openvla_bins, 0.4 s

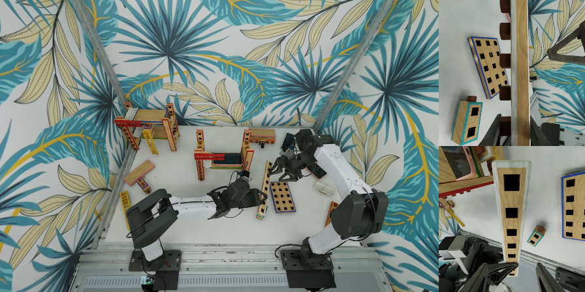R 240 127 798, -57 54 62, 81 50 31, 55. L 183 216 798, 84 6 54, 52 -36 -77, 27. Camera 896, 2 -62 -78

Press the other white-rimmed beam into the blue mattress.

130 126 128 129 129 129 147 128 128 128 128 128 128 0
